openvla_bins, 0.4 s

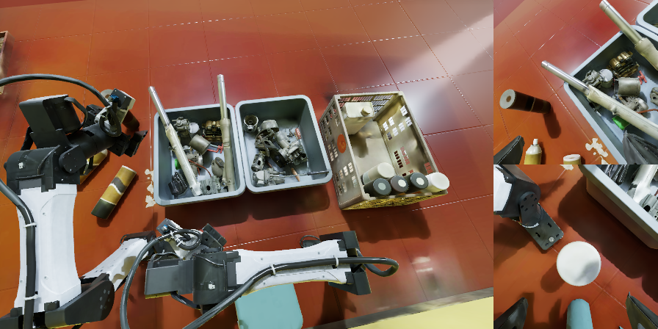R -135 217 556, -33 8 94, 65 -70 29, 87. L -315 -108 564, 15 -46 88, 82 55 15, 88. Camera 818, 2 -37 -93

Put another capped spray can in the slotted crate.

122 131 141 126 126 127 245 128 128 128 128 128 128 245
